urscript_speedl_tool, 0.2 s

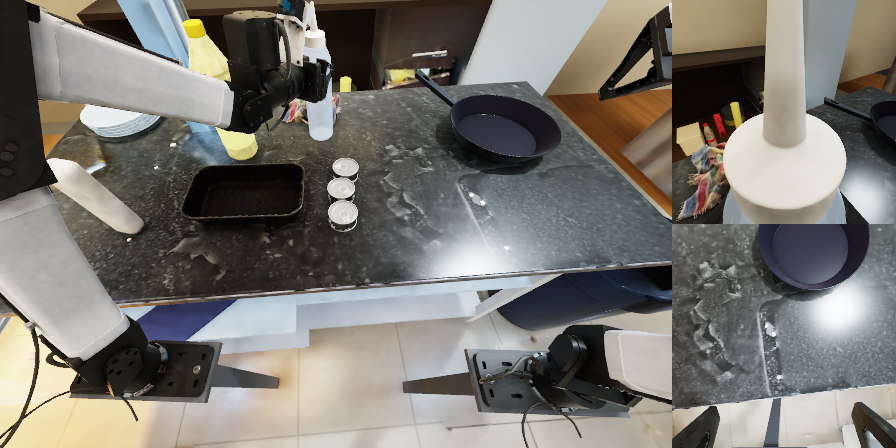R 367 154 290, 0 88 47, 100 1 -2, 95. L -42 240 551, 45 17 88, 89 0 -45, 57. Camera 459, -1 83 56, 100 1 0

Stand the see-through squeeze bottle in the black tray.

speedl(in_tool([0.000, 0.000, 0.000, 0.00, 0.00, 0.00]), a=5) # right
rq_move(0) # right
speedl(in_tool([-0.002, 0.001, -0.001, 0.00, 0.00, 0.00]), a=5) # left
rq_move(212) # left
